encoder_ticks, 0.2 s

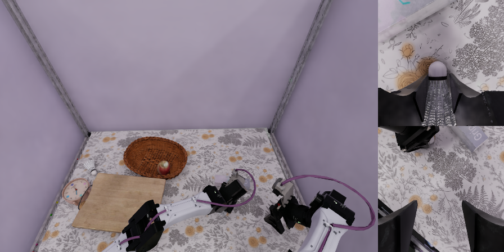R joints -49 68 54 -77 -50 -89, 191 -363 162, 58 50 -64, 65 -76 -2, 69. L joints -65 149 129 -36 -17 -22, 291 -226 20, 50 -36 -79, -61 -79 -3, 31. Camera -75 -62 885, 71 0 -71, -2 -100 -1
1485,2816,2659,1175,1480,1034,69,1311,3749,3521,1637,1850,1801,31

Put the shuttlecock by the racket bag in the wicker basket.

1485,2816,2659,1175,1480,1034,68,1312,3699,3565,1548,1853,1801,0
